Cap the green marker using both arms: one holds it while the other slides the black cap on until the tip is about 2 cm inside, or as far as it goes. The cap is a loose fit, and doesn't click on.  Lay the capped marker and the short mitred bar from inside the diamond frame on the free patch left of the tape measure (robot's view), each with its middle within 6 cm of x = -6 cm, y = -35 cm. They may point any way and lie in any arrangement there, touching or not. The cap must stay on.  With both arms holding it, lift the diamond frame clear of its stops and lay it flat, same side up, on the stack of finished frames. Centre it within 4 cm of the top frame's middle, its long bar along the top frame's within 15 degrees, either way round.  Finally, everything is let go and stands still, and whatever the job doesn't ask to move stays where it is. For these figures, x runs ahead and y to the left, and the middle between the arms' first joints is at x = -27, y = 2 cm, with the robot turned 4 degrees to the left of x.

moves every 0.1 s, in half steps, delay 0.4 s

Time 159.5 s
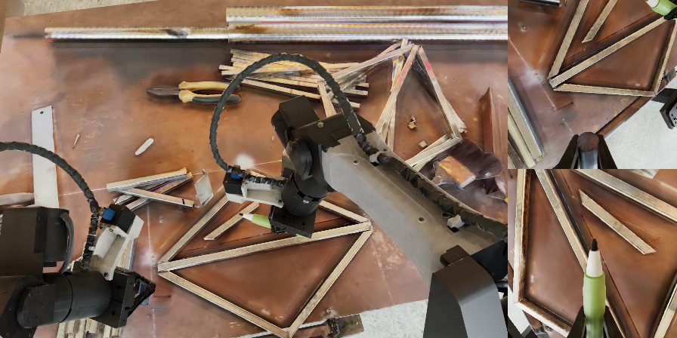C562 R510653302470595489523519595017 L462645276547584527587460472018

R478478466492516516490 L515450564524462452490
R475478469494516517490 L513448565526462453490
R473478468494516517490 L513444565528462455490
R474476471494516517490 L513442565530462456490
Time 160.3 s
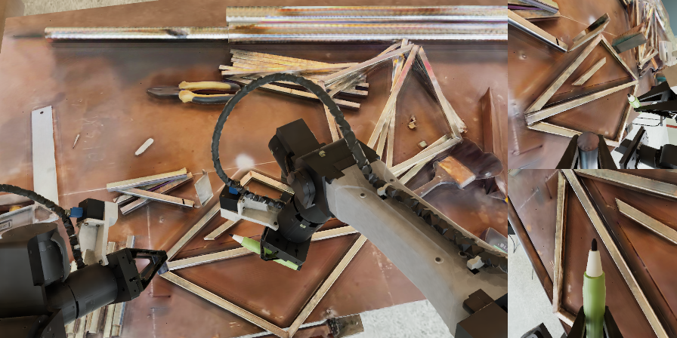C562 R506652290460590482531532589017 L466645288559560555571430500018

R477478484496512516490 L508452558529456458490
R483478494499510512490 L506450557531456458490
R489480503502506509490 L509446548531460460490
R491482504504504507490 L511444540532462465490
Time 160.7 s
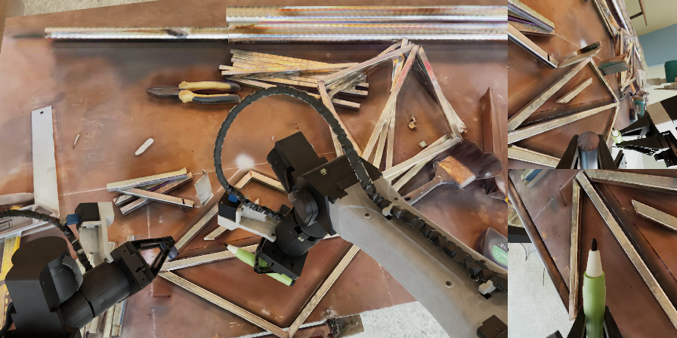C562 R503652285454586479535539585017 L469644293558544568556417506018

R493482502504504507490 L514444526529472474490
R493482502504502507490 L515448516525478483490
R495482503504502507490 L510452511521484489490
R495484503504502507490 L506460508518488492490
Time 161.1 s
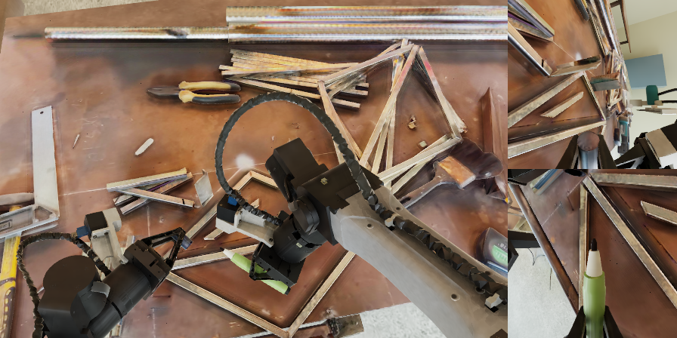C562 R501651283451585479537542583017 L473646298552533579540409511018

R495484503504502507490 L505468505516490496490
R495484503504502507490 L506472501513492497490
R495482503504502507490 L508476500511492497490
R495482503505502505490 L508478500511494497490
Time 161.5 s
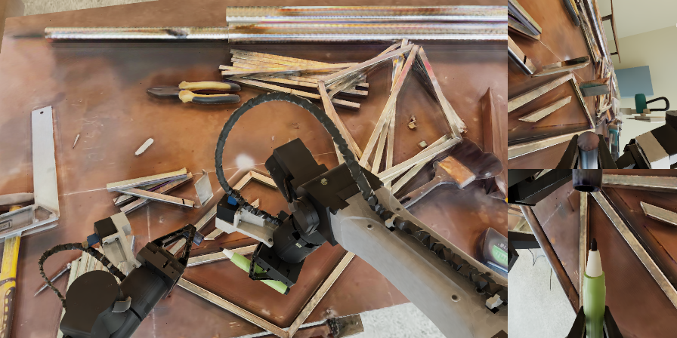C562 R501651283451584479537542583017 L477644298549525584533406509018

R495484503505502505490 L508476502512494495490
R495484503505502505490 L503474505514494495490
R495484503505502505490 L499474506511494497490
R495484503505502505490 L496474507511494497490
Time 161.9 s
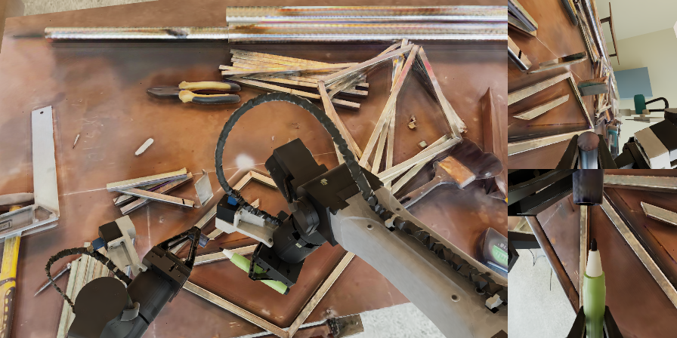C562 R501651283451584479537542583017 L479644297548524585533406508018

R495484503505502505490 L496472507511494497490
R495486503505502505490 L496472507511494497490
R495490503 L496472507511496497490
R498494501 L496472507511496497490
